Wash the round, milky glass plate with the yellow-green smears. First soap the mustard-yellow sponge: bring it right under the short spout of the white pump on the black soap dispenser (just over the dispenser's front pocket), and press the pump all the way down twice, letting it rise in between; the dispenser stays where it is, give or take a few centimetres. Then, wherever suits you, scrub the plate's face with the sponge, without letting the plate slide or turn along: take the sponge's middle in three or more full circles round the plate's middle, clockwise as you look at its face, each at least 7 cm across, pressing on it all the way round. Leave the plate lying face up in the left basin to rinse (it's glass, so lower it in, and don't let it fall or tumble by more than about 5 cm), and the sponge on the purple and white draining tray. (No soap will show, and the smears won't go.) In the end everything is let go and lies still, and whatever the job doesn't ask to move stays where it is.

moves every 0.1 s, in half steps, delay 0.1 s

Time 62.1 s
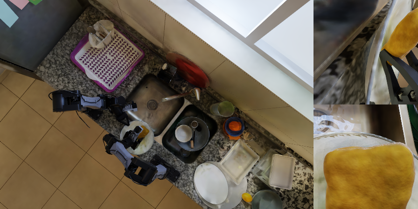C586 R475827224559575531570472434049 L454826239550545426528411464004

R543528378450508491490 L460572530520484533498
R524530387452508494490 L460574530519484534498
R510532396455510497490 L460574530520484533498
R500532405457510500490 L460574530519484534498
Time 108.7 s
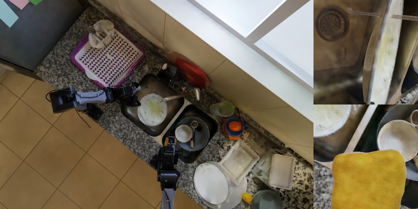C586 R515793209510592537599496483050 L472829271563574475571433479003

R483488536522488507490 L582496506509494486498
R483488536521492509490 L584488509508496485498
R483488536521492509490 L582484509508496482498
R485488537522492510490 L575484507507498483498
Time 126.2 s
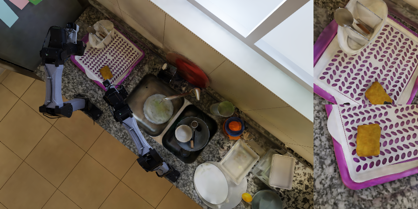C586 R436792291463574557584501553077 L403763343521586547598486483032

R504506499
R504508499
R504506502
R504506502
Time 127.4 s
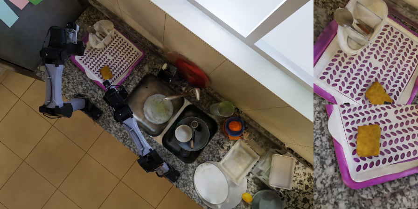C586 R436792290463574557584501553077 L403763343521586547598486483032

R503504500
R503504503
R501504502
R501504502
done
